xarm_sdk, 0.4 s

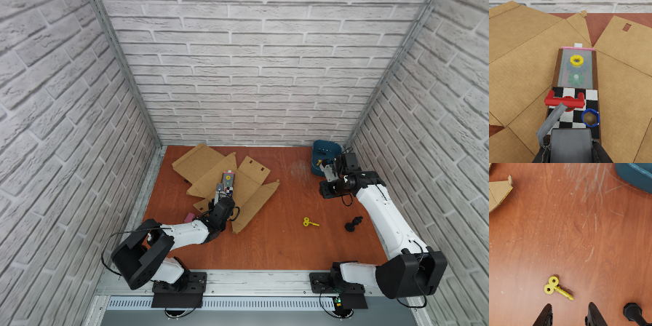R 300 -271 203, 41 8 -91, 19 -98 0, 29. L 322 153 100, 88 1 -48, 1 -100 0, 30. Camera -124 64 901, 63 -1 -78, 0 -100 1
right.set_servo_cartesian([300.5, -271.1, 203.3, -179.8, -24.6, 10.6])
right.set_gripper_position(263)
left.set_servo_cartesian([321.5, 152.8, 99.5, -179.5, -61.4, 0.2])
left.set_gripper_position(268)

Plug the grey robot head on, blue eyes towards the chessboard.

right.set_servo_cartesian([300.4, -271.1, 203.2, -179.8, -24.6, 10.5])
right.set_gripper_position(264)
left.set_servo_cartesian([330.2, 165.8, 116.8, -179.5, -65.2, 5.5])
left.set_gripper_position(219)
